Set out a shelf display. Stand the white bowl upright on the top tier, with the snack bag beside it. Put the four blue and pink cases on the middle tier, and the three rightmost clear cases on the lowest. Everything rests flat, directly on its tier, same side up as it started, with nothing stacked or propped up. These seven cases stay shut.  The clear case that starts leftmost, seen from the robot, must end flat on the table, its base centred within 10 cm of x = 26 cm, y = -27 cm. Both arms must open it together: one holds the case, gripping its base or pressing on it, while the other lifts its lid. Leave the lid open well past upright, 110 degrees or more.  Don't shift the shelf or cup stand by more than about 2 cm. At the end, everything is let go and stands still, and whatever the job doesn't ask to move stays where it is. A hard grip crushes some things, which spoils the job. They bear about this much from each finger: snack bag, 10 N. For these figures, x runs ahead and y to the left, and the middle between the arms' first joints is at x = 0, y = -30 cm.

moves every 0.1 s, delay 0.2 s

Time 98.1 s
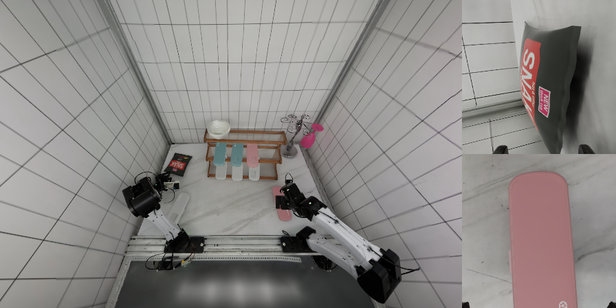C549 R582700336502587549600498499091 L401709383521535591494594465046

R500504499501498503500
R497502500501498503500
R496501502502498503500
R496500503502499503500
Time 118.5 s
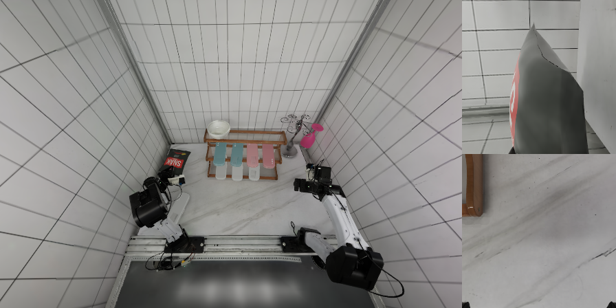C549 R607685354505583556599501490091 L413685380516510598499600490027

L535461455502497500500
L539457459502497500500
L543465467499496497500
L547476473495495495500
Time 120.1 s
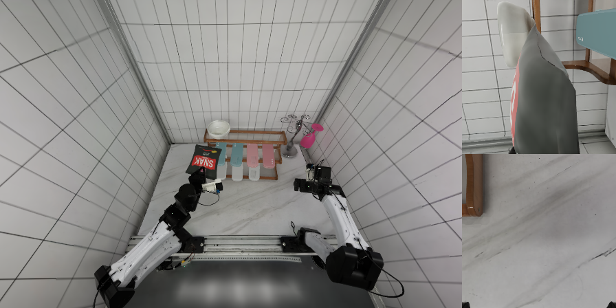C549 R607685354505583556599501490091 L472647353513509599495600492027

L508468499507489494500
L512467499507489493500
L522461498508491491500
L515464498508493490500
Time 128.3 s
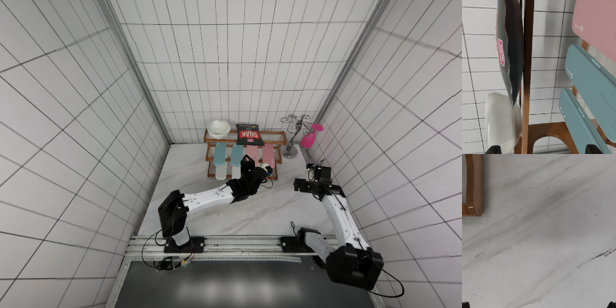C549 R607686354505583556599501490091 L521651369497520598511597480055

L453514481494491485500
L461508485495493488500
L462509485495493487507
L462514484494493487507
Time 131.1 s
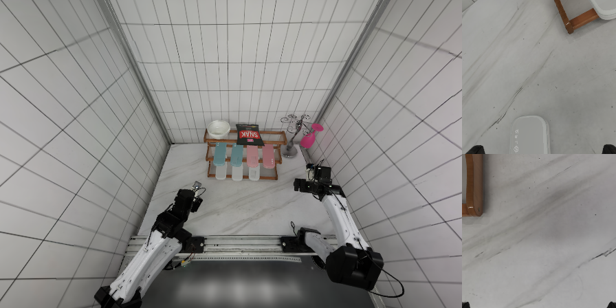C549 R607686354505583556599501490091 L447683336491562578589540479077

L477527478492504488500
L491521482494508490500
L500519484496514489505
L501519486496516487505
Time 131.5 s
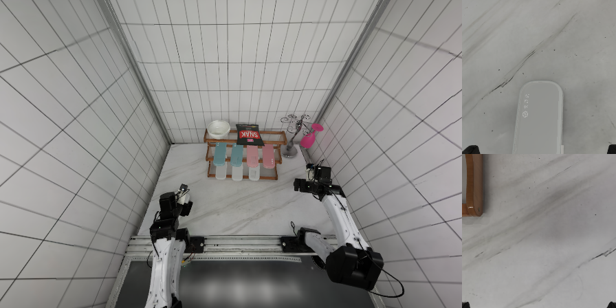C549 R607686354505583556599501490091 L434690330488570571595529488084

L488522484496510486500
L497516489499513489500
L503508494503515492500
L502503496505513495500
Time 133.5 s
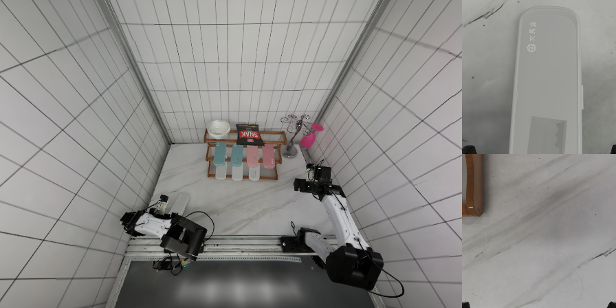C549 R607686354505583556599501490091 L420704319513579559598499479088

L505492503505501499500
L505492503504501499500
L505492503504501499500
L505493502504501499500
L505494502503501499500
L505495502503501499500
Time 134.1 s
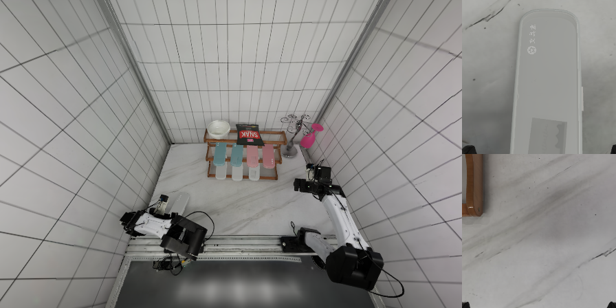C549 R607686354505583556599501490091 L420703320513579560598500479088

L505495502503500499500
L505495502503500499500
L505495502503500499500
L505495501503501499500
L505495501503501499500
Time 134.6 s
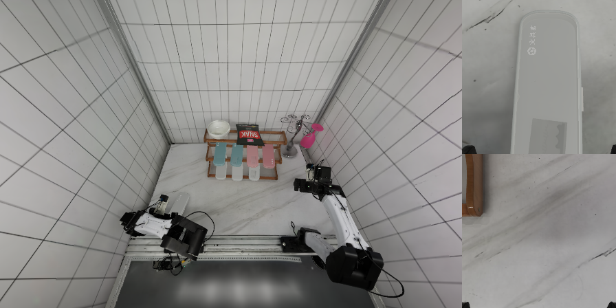C549 R607686354505583556599501490091 L420703320513578561598500479088

L505496501
L504497501
L504497501
L504497501
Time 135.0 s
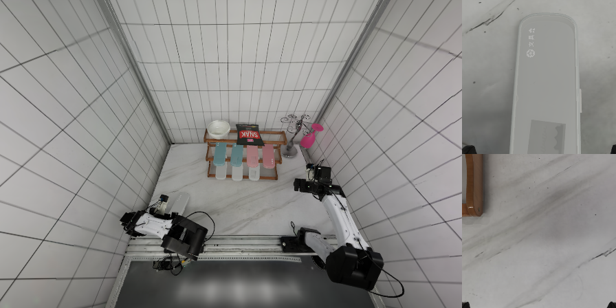C549 R607686354505583556599501490091 L421702320513578562598500478088

L504497501
L504497501
L504497501
L504498501
L503498500
L502499500
L502499500
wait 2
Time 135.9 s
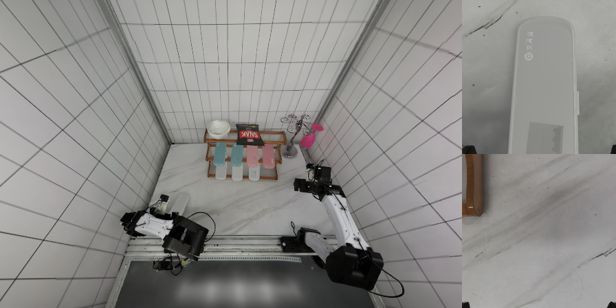C549 R607686354505583556599501490091 L421702320514577562598500478088

L499513494500501500500
L497527489500503500500
L499527490
L500533489500505499500
L497534489501506503500
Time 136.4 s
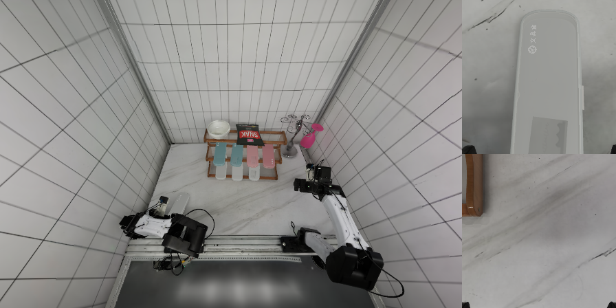C549 R607686354505583556599501490091 L421707318516577562598497479088

L496537490501505503500
L498537492501505504500
L498530496500504505500
L496523497500503506500
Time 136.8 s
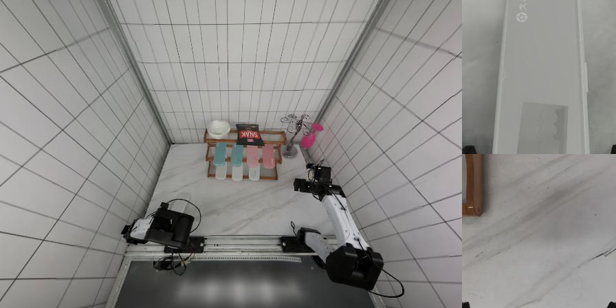C549 R607686354505583556599501490091 L421717315520576562597495476088

L497516498499502504500
L499513498
L502510498
L505508497
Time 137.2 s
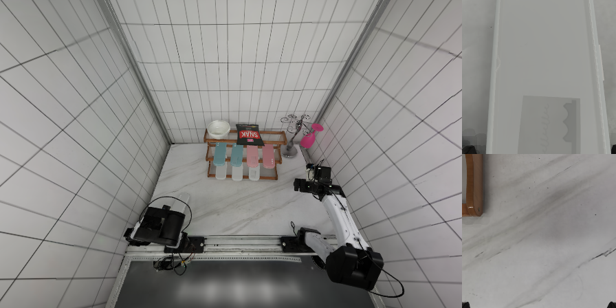C549 R607686354505583556599501490091 L419721315517576563597500474088

L506508497499501499462
L507507497499501498462
L507507497498501498479
L507507497498501499479
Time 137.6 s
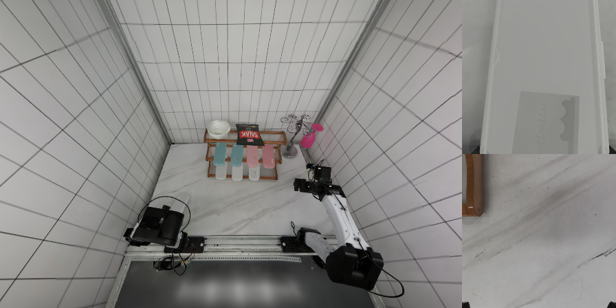C549 R607686354505583556599501490091 L418722315516576563596501474073

L509492499498501499479
L511478501
L511475501
L519475509498500495490
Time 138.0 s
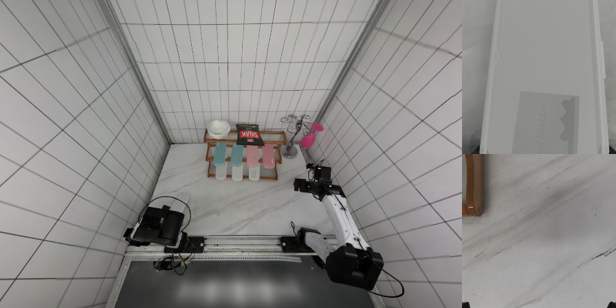C549 R607686354505583556599501490091 L418719315514576563596504473073

L530479517498499492490
L529486515498498492490
L529492518499495492490
L531500521498493490490
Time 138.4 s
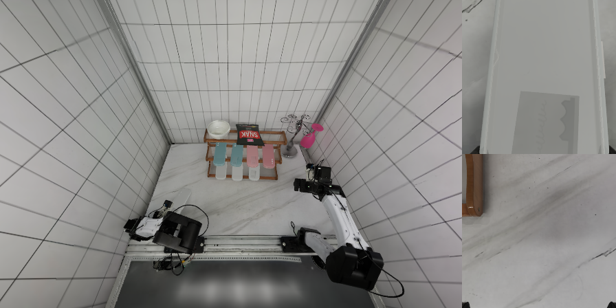C549 R607686354505583556599501490091 L423710320514576563594509468073

L536504528498494491490
L530504530498491494490
L522504531498488496490
L516504533498485498490
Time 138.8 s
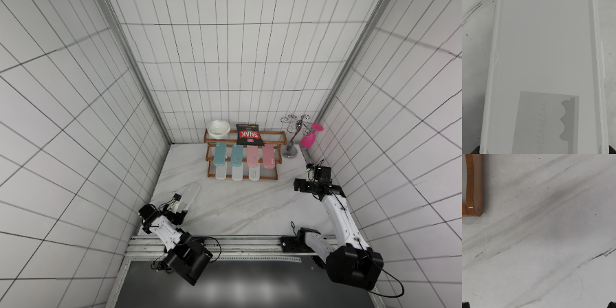C549 R607686354505583556599501490091 L437709328522575563593504463073

L503504526499484499490
L504501526501483501490
L508499527503484502490
L513499525503489502490
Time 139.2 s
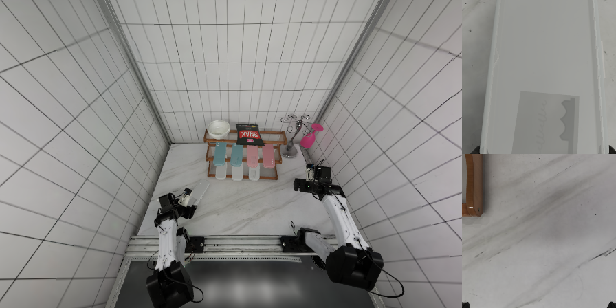C549 R607686354505583556599501490091 L445710335523576560594497467073

L515498520504487501490
L517498516504485501490
L525497504504487500490
L524496495504486499490
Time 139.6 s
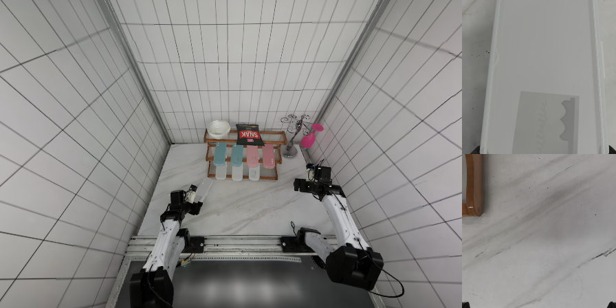C549 R607686354505583556599501490091 L456710338524578558594496466073

L510496497504484499490
L506497490503483499490
L505501483501484499490
L511501475501486499490
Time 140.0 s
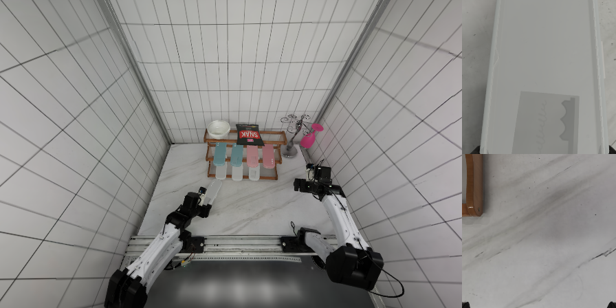C549 R607686354505583556599501490091 L467709333526576559594493467073

L511501474501485499490
L508501476501483499490
L507498479502481498490
L501492494505480497490
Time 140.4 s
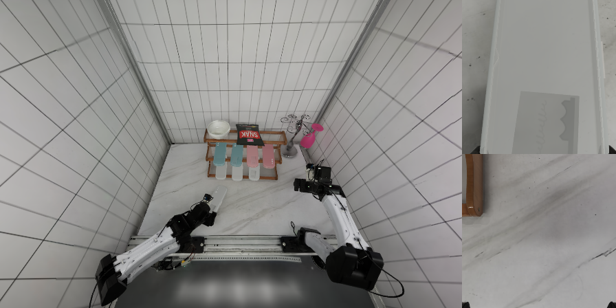C549 R607686354505583556599501490091 L477711319529580553593490463073

L511488502508481496490
L520487505509483496490
L526488503510488496490
R485504500498500500500 L533488513511490495490
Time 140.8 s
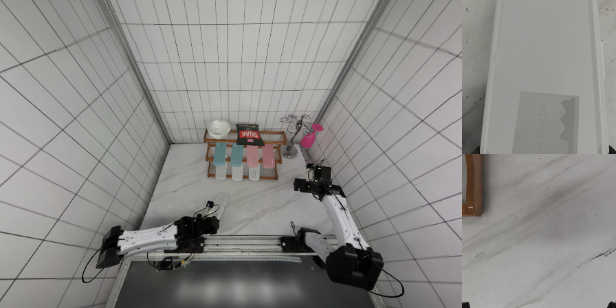C549 R607686354505583556599501490091 L480713312522583551595493471073

R471508499497501500500 L538487524512492495490
R460512498495502501500 L544487529513495496490
R462517496494506501500 L544490530513497496490
R467519494493510501500 L539495529513499498490
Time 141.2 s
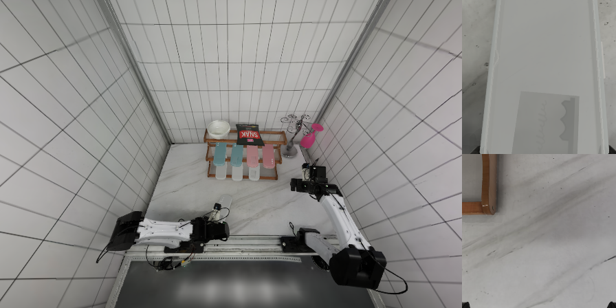C549 R598686355502583556600501496091 L489714312517584552596497474073

R468520494493511500500 L535497529513500498490
R468519495493511500500 L527502526512499498490
R468517496494511499500 L520506522511499497490
R468514497495511499500 L513511518510499497490
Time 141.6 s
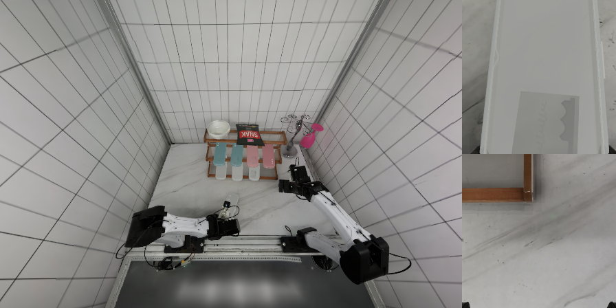C549 R583692354501587550600502494091 L499717317515582554596500473073

R467509499497511500500 L508511514509499498490
R466507502498511500500 L502512511507499499490
R465508502498511500500 L498511508506499500490
R465509501497510500500 L495509506505499501519
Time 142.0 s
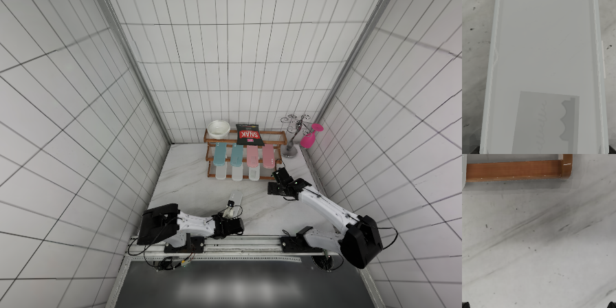C549 R570697352503590543600502491091 L503720320518579558596498473073

R465509500497510499500 L494507505504499502519
R465509500497509499500 L493506505503499502515
R464510500497508499500 L493502505507498499500
R465511500496508499500 L493499504510497497500
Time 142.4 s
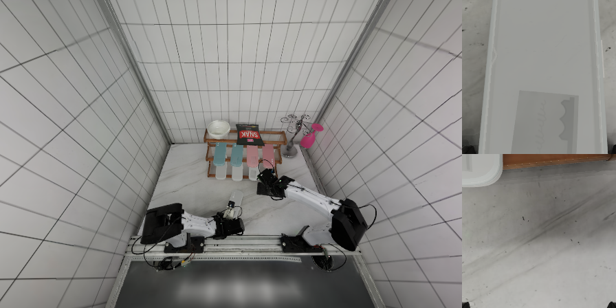C549 R555701352503592539599502486091 L504721320519579559596498472090

R465511499496508498500 L492497503513497494500
R464511499496508498500 L491496503514496493500
R464512497496507498500 L492496503515496491500
R465513496495507498500 L493495505515495490500
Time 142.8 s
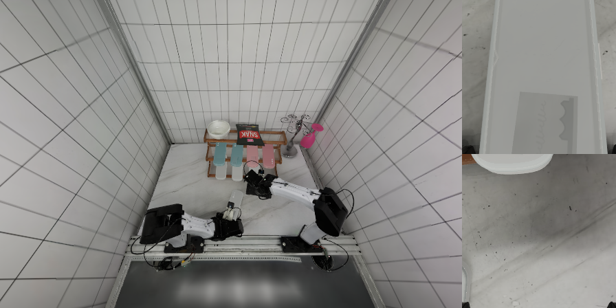C549 R541705352503594535598503482091 L504721320523573564596496471090

R465514496494506498500 L493495505516494489500
R465515495494506498500 L493495504515494489500
R467515494494505498500 L493495504515494490500
R479512493494504497500 L494496505512494492500
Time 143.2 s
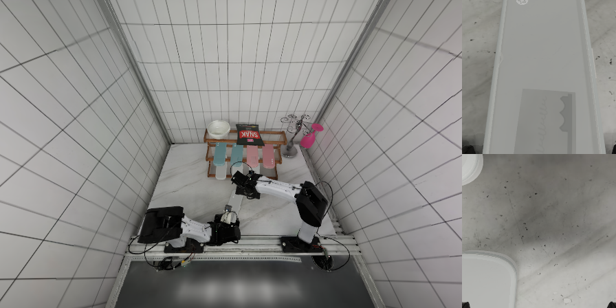C549 R526708352503595532598504479091 L503720319528563572595491471090

R485511493494504497500 L494497505509495494500
R489510493495504496500 L494497505506495495500
R488510494495503496500 L493497505505496497500
R489511493495502496500 L493498505505496498500
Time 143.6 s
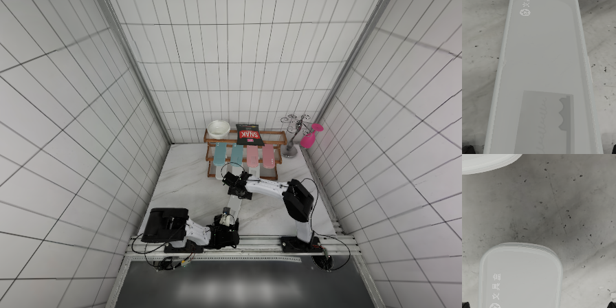C549 R518711352503596529597505476091 L503720319530557577595488472090

R493510493496502496500 L493498504505497498500
R496509494496502496500 L493498504505497498500
R497508494496502495500 L493498504505497499500
R497508494496502495500 L493499504504497499500
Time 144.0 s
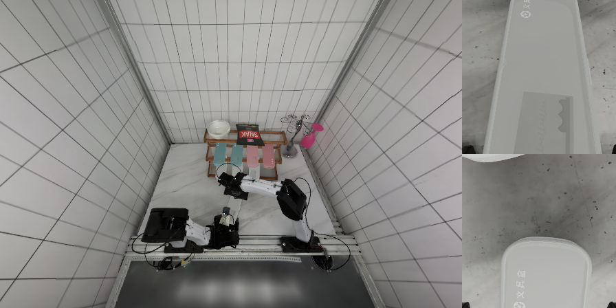C549 R513712352502596527597505475091 L504720320531556577595486472090

R498508494496502495500 L493499504504497499500
R499509493496501495500 L493499504504497499500
R501508494497501495500 L493499504504497499500
R504507494497501495500 L493499504504497499500
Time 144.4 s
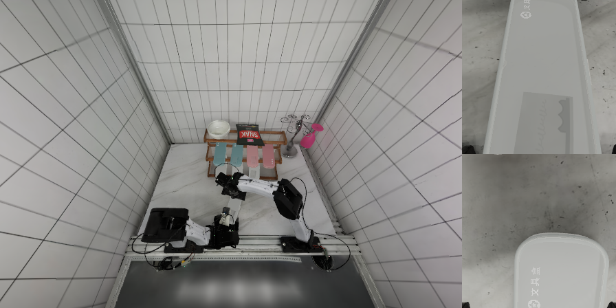C549 R510713351503597525596504474091 L504720320531556577595486472090

R506506495498501495500 L493499504504497499500
R506506495498501495500 L493499504504497500500
R505506496498500496500 L494499503504497501500
R505506496498500496500 L495499502503498501500
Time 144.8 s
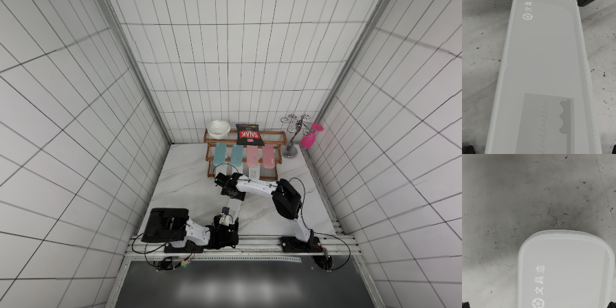C549 R509713351503597525596504473091 L503720320531555578595485473090

R505506496498500496500 L496499502
R506506496498500495500 L496499502
R506506496498500495500 L496499502
R506506496498500495500 L497499502
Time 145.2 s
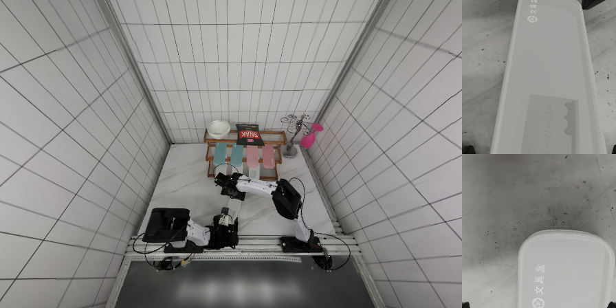C549 R509713351503597525596504473091 L503720320530554579595485474090

R506506496498500495500 L497499502
R506506496498500495500 L497499502
R505505496498500496500 L497499502
R504503497 L497499502
R502501499 L497499502
L497499501
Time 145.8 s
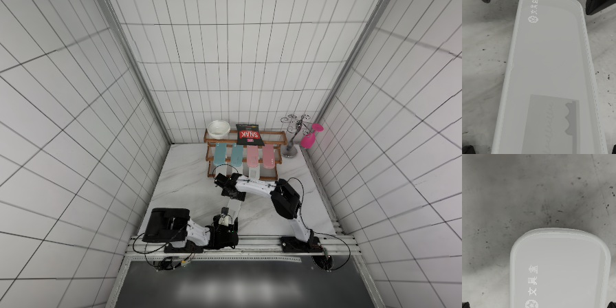C549 R510715350506597523596500473091 L502720320530554579595485474090

L498499501
hold
hold
hold
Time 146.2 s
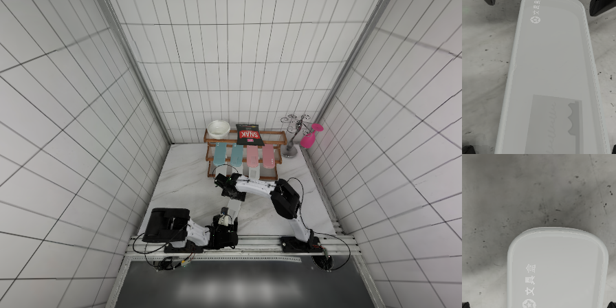C549 R510715350506597522596500473091 L502720320529553579596486474090

hold
R503505496 L500500499
R505509492 L501500498501501501500
R505509492 L501500498
R505508492 L502500497
R501505495502501503500 L502500497
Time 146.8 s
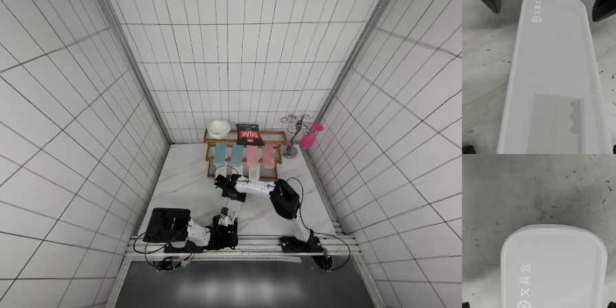C549 R512718348509597521596497474091 L502720320529553580596487474090

R502504496503502503500 L502500497500501500500
R500502498503501503500 L503501496
R498500500503501504500 L504501495499502499500
R497497502503501504500 L503501496
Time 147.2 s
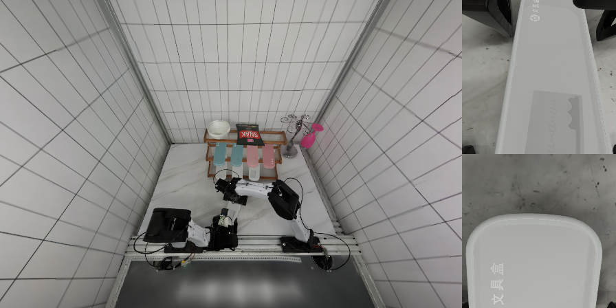C549 R513722345510597520596496473091 L502720319529552580596488473090

R499496502503501503500 L504501496
R499495502503500503500 L504502495
R500495502503500503500 L504502494498502499500
R500494502502500502500 L505503493498503499500
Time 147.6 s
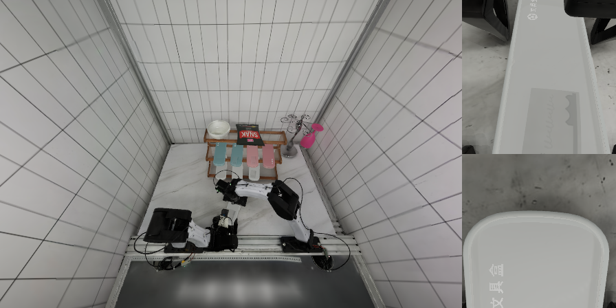C549 R513722346509597521596497472091 L502720319530552580595488472090

R500494502502500502500 L504503494498502499500
R500494501502500502500 L504503495498502499500
R500494501502500502500 L503502496497501499500
R500494501502500502500 L503502497497501499500
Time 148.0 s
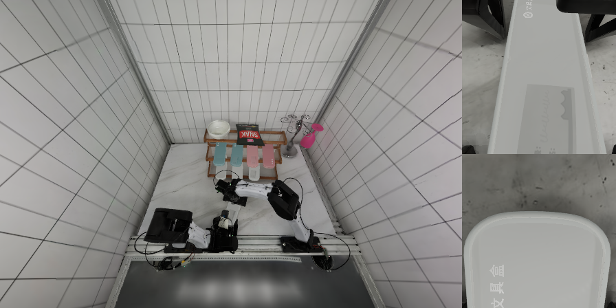C549 R513722346509597521596497472091 L502720318531551580595489471090

R500494502502500502500 L503502497497501499500
R500494502502500502500 L503502497497501499500
R500494501502500502500 L503502497497501499500
R500494501502500502500 L503502497497501499500
R500494501 L503502497497501499500
R500494501 L503502497497501499500
R501494501 L503502497497501499500
R500494501 L503502497497501499500
R499494502 L503502497497501499500
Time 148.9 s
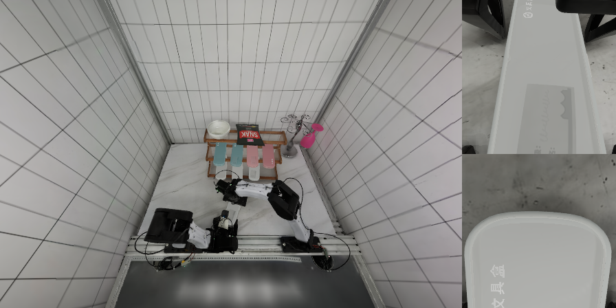C549 R513722346508597521596498472091 L502720318531551580595488471090

R499495502 L503502498
R499495502 L503502498
R499495502 L503502498
R499495502 L503502498
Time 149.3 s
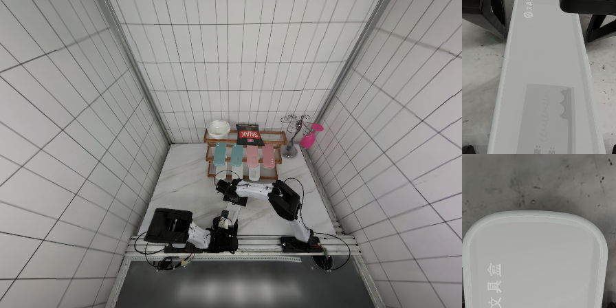C549 R513722346508597521596498472091 L502720318531551580595488471090

R499495502 L503502498
R499492502 L503502498
R499490502 L503502498
R500494501 L503502498
R500499501 L503502497
L503502497
L502502498
